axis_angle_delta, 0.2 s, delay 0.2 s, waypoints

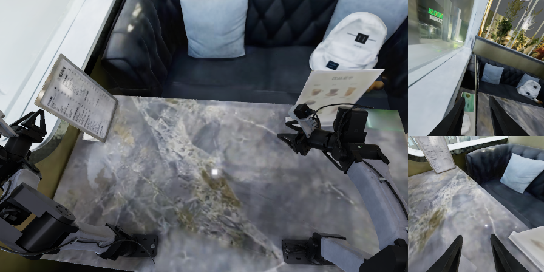R 345 -211 200, 53 67 -52, 78 -63 -2, 49. L 366 585 270, 100 -9 -2, -8 -94 34, 43. Camera 5 -5 847, 44 7 -89, 3 -100 -6

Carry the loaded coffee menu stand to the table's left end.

right position: 0.0 0.0 0.0; rotation: 0.17 -0.48 0.86 0.7; gripper: 4.8
left position: -1.5 -0.5 0.7; rotation: 0.47 -0.50 0.73 1.1; gripper: 4.4
